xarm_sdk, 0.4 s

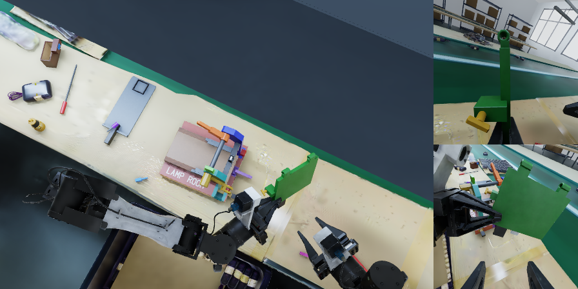R 190 -193 241, 45 80 -39, 89 -44 12, 47. L 216 -100 222, 91 -42 -4, -37 -84 38, 8. Camera 64 -26 1053, 24 12 -96, 45 -89 0
right.set_servo_cartesian([190.3, -193.0, 241.4, 162.6, -66.1, 79.5])
right.set_gripper_position(418)
left.set_servo_cartesian([216.3, -100.0, 222.0, 96.4, -67.2, 59.3])
left.set_gripper_position(71)

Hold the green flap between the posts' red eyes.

right.set_servo_cartesian([190.4, -193.0, 241.5, 162.3, -66.2, 79.7])
right.set_gripper_position(429)
left.set_servo_cartesian([212.7, -108.2, 223.7, 88.1, -30.3, 72.7])
left.set_gripper_position(0)
